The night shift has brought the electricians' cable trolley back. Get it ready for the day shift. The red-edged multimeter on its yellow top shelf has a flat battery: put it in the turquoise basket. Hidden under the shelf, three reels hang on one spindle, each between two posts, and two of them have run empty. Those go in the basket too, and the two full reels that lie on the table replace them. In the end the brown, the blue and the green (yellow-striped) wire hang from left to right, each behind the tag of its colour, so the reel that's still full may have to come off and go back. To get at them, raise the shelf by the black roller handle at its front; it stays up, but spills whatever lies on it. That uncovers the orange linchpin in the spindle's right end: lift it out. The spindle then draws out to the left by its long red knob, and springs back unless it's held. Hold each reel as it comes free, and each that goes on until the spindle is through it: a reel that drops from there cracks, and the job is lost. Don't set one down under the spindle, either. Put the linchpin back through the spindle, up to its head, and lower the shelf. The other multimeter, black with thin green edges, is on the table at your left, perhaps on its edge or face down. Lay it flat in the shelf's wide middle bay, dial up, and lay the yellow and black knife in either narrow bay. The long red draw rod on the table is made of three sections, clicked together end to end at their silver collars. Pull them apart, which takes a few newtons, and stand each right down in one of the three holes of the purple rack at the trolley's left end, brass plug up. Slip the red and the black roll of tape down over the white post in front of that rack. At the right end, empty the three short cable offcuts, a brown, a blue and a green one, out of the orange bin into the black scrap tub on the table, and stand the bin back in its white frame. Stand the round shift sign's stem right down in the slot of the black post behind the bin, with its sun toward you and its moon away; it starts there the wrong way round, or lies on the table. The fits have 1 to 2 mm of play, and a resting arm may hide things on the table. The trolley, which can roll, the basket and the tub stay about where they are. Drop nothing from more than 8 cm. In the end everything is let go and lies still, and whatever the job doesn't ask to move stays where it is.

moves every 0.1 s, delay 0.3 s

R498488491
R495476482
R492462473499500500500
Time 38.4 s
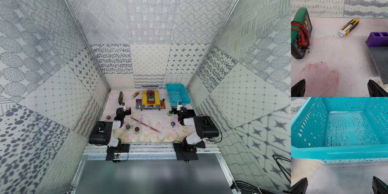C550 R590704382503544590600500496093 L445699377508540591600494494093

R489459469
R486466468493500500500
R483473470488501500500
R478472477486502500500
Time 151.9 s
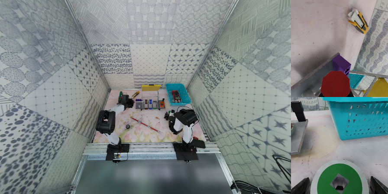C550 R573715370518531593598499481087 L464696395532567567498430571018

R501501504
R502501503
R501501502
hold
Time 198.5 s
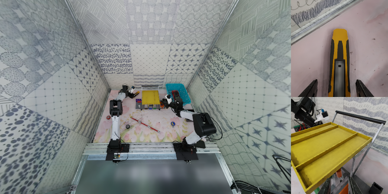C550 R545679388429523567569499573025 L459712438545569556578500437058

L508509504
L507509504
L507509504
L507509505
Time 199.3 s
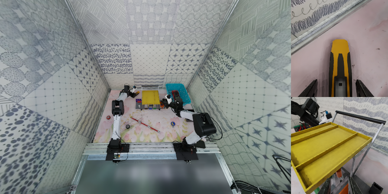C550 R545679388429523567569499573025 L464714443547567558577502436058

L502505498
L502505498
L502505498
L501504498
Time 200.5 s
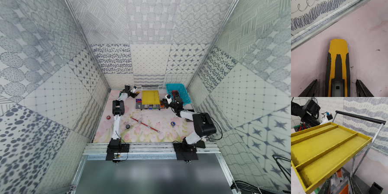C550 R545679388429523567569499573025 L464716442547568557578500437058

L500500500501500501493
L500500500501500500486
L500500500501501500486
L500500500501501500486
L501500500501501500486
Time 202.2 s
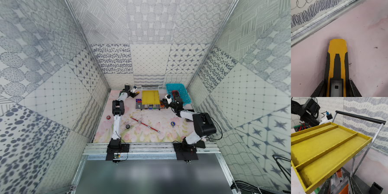C550 R545679388429523567569499573025 L464714440546570554578498437034

L514401454509486499490
L521412454507480498490
L528422455506474498490
L531426457505468498490
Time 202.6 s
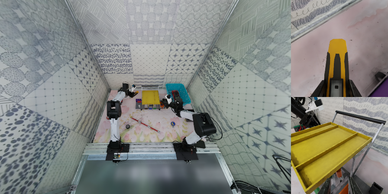C550 R545679388429523567569499573025 L465690422542571556581498441034

L540442468505461497490
L546457477504455497490
L542482491503456497490
L533495503503458497490
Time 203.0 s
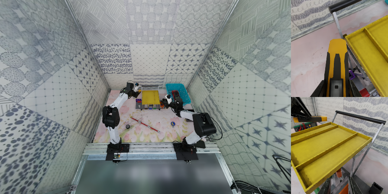C550 R545679388429523567569499573025 L481671406529570565591501458034

L508511510503467498490
L489521510502474499490
L480509507504482500490
L485494508506488499490
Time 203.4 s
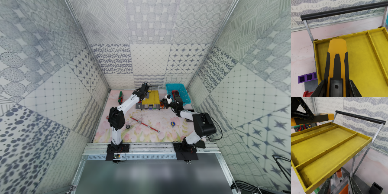C550 R545679388429523567569499573025 L501670402513570570598499482034

L488491506505491499490
L490490505504493499490
L491490505504494500490
L491490504503495500490
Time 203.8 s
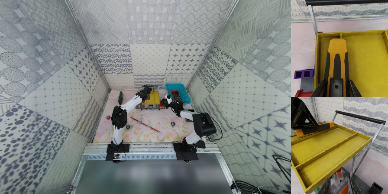C550 R545679388429523567569499573025 L499676403503570571600500495034

L492490504503495500490
L492490504503496500490
L493491504503496500490
L493491504503496500490
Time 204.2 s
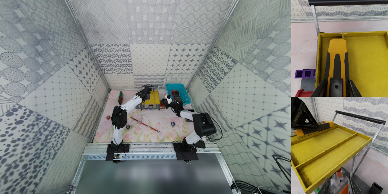C550 R545679388429523567569499573025 L499676403502570572600500497034

L493491503503497501490
L500493501
L507494498500503498490
L508495498500504498490
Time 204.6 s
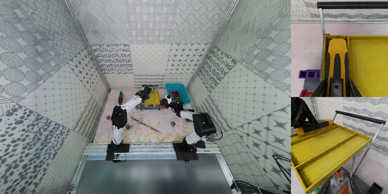C550 R545679388429523567569499573025 L495675405497568573600501503034

L508495498500503498490
L506496498500503498490
L505497498500503498490
L504498498
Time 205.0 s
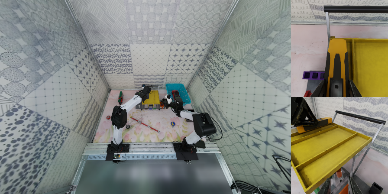C550 R545679388429523567569499573025 L495675405496568574600501504034

L502497499
L501498499
hold
hold
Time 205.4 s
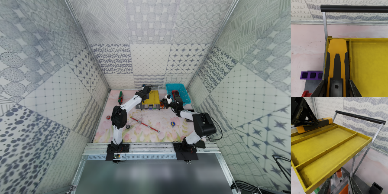C550 R545679388429523567569499573025 L496675405499568573600500502034

hold
L500503500
L500503499
L500503499
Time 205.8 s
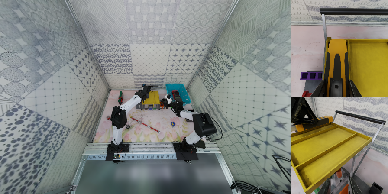C550 R545679388429523567569499573025 L496673405500567574600499501034

L499503499
hold
hold
hold
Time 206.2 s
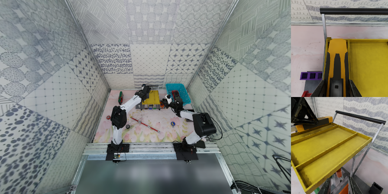C550 R545679388429523567569499573025 L496674405500567574600499501034

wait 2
L500503500
L500507500501499500490
L500509500
L500509500502498500490
L501507501503498500490
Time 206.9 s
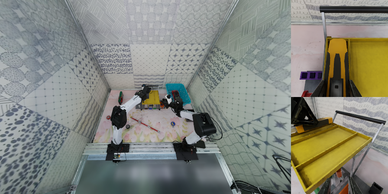C550 R545679388429523567569499573025 L496675404499568574600500501034

L500506502504498500490
L499503502504498500490
L499500502503498499490
L499501502
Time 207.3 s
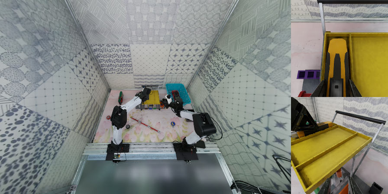C550 R545679388429523567569499573025 L496679404499568574600500501034

L499501502
L499502501
L499502501
L499502501
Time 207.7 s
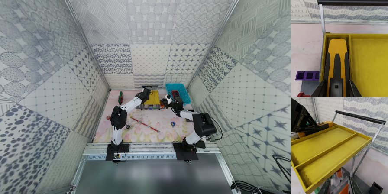C550 R545679388429523567569499573025 L496679404500566575600499502034

L499502501
L499502500
L500502500
L500503500
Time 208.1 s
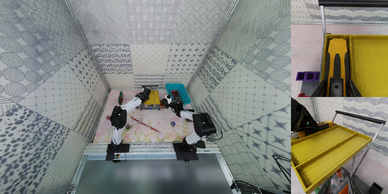C550 R545679388429523567569499573025 L496678404499565576600499502034

L500503500
L501503500
L500502500
L500502500500500501518
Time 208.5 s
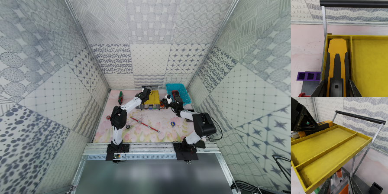C550 R545679388429523567569499573025 L496678404498565576600499503034

L500502500500500501518
L500502500500500501513
L500505498
L500505498
L500505498
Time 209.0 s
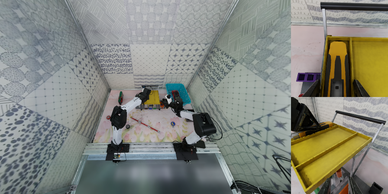C550 R545679388429523567569499573025 L496678405498564577600499503050

L499496494
L499486490
L492478487497500501524
L484468487498499500524
L462470490497498498512
L444479492495498498500
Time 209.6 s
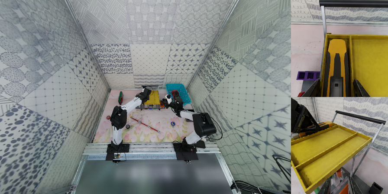C550 R545679388429523567569499573025 L496679403497566575600501503062

L426495493492498498500
L419510491488500500500
L424517489487502500500
L429515488487504499500
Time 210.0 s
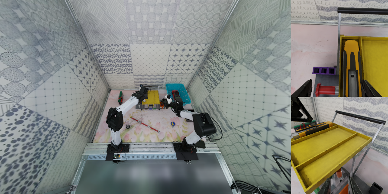C550 R545679388429523567569499573025 L481671401495567574600500508074

L432512488488505498500
L432510488488505498500
L432510488488506498500
L432511487488506498500
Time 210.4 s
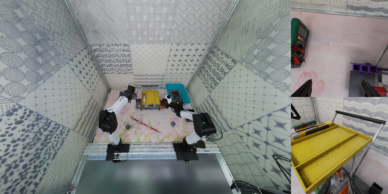C550 R545679388429523567569499573025 L453677399491576564599501513074

L442512490489506498500
L453513495491506497500
L476519506493507497500
L493528511495507497500
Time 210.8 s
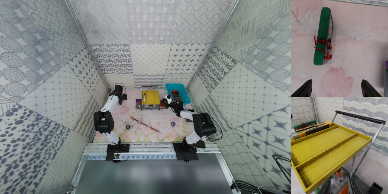C550 R545679388429523567569499573025 L427680395489583555599503516074

L503523510496507497500
L505512507499505497500
L504504505500504497500
L504502505501503498500
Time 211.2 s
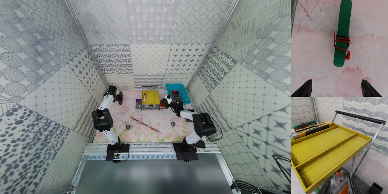C550 R545679388429523567569499573025 L419685396490586550599503514074

L503502504500503498500
L503502504500503498500
L502503503500502498500
L502502503
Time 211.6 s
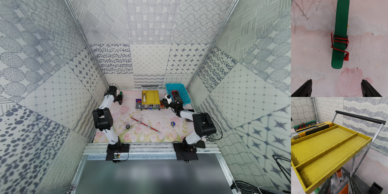C550 R545679388429523567569499573025 L420687397492586551599502512074

L501499502
L500498502
L499498502
L499499501
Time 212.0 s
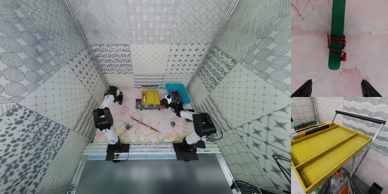C550 R545679388429523567569499573025 L421688397495586550600501510074

hold
hold
hold
L499509504499501500500
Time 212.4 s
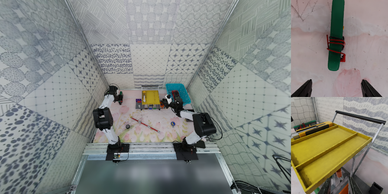C550 R545679388429523567569499573025 L421687398495586551600500509074

L498518509499502500500
L497526514500503500500
L496528516500503500500
L496518512
L497516511501502500500
L498513511502503500500
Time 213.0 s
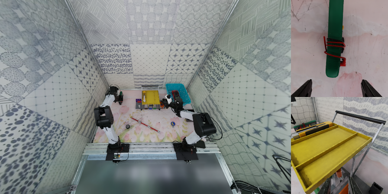C550 R545679388429523567569499573025 L421694401496587550600500507074

L498513510502503500500
L497512509
L498510507
L499509506
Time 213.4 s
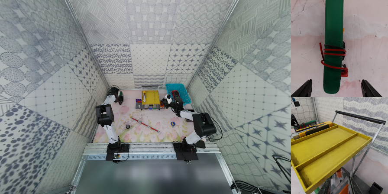C550 R545679388429523567569499573025 L420700405497587550600500505074

L501507506
L502506505
L502506506
L502507506
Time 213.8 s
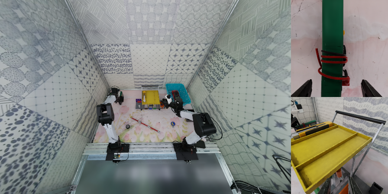C550 R545679388429523567569499573025 L420703406498586550600500504074

L501506506
L501504504
L501501503
L501499502
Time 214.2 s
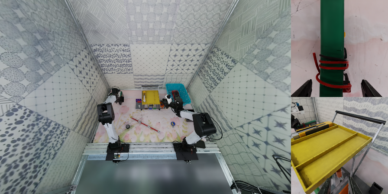C550 R545679388429523567569499573025 L420706408498586550600500504074

L501499501
hold
hold
hold
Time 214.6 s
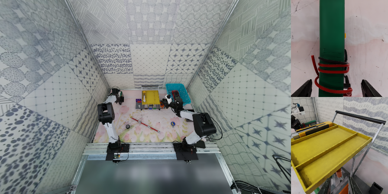C550 R545679388429523567569499573025 L420706408498586551600500504074

L500500500500500500460
L500500500500500500460
L500500500500500500460
L500500500500500500466
L500500499499500500473
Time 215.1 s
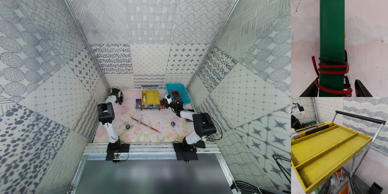C550 R545679388429523567569499573025 L420706408498586551600501504035

L500500499499500500474
L500500499499500500474
R499493484505499495540 L500489499
R498486468509497490540 L501478499
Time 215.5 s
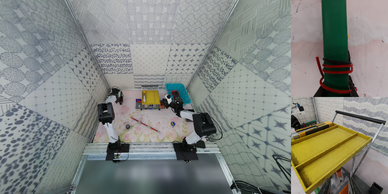C550 R545679388429523567569499573025 L420706408497586551600501504028

R499475444517495481540 L501467497500501500490
R498467430523493475528 L502458498
R498468422526493470518 L508455486503507500490
R500477421524494467505 L515452473504513499490
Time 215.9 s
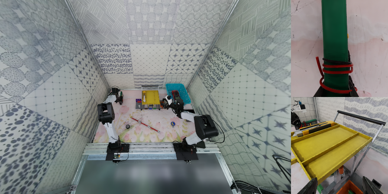C550 R545675381430522568567489573074 L420704407498588547600500504028

R497496425523495464500 L525452451504523499490
R494512430522496461500 L532454434504530498490
R487535442521498459500 L539459425503535497490
R484547453523500458500 L544465423502538496490
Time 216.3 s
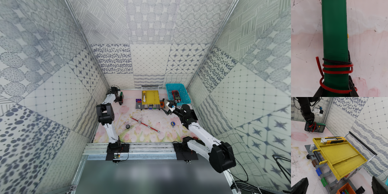C550 R543656354428514568553447567092 L423698399503590544600499495028

R481556467526502457500 L546469422501540496490
R481556476530504458500 L547473420501540495490
R482545487532506463500 L554476420500543494490
R481533495533506470500 L560478421500545492490
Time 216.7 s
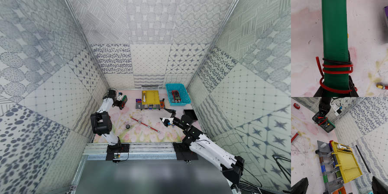C550 R534661334425519563526421555092 L432690378517591539595496468028

R485515514526508482500 L570483433500549489490
R487500528519508493500 L576487443499550486490
R494487526513507501500 L583491460499551484490
R496480516509504506500 L586493472499550482490
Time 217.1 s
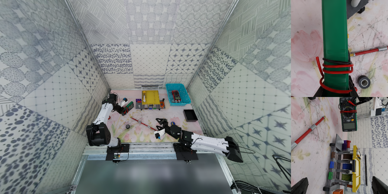C550 R524681325431533565486407533092 L446684356533591526574492434028

R497478506507502507500 L587494486499548480490
R498484503504502505500 L587492494500547478490
R500489502503501503500 L575488496501540479490
R500491503502501502500 L564486494501534480490
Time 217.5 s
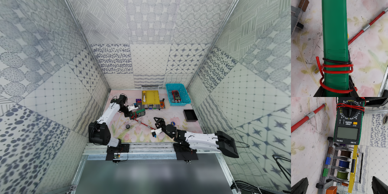C550 R521684331437530571481405524092 L471685346549587500530483406028

R500492502 L538484489499521485490
R499493501 L520484487498512488490
R500494501 L508484485496506491490
R499495500 L505485486496503492490
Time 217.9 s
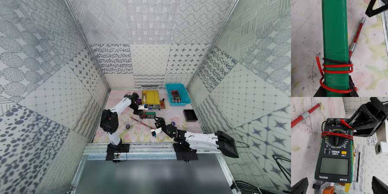C550 R521682331437527572483404522092 L495687349556580479486484402028

R499497500 L505485488496502493490
L506485489496502493490
L505486490496501493490
L505488493498501494490
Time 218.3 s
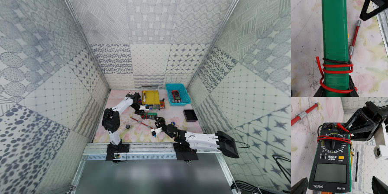C550 R521680332437526573485403521092 L496686348557579477482484403028

L503490495499500496490
L502492497
L501494499
L500496500
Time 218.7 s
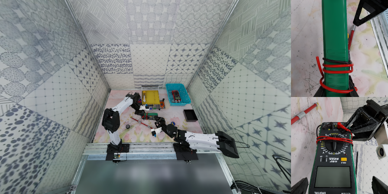C550 R521680332437526573485403521092 L497684346560575473480481404028

hold
hold
hold
hold
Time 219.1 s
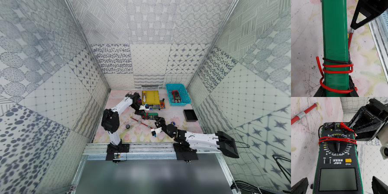C550 R521680332437526573485403521092 L497683345561574473479482404028

R499502504
R499504507501500499500
R498504509
R497502507
R495500505
R493500504
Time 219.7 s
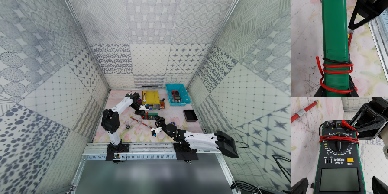C550 R522681334439527574484404521092 L497683345561574473480482404028

R492500505
R493500504
R495499502
R496498500
